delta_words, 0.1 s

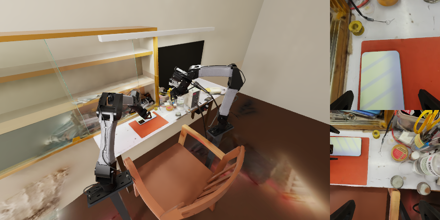R 84 489 851, -33 87 37, 73 -1 68, 92. L -141 634 828, 47 77 43, 63 4 -77, 92. Camera 689, 0 58 81, 100 0 0

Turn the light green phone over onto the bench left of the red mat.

L right 12 up 5 away 5 tipaway 1 cw 3 tipright 2
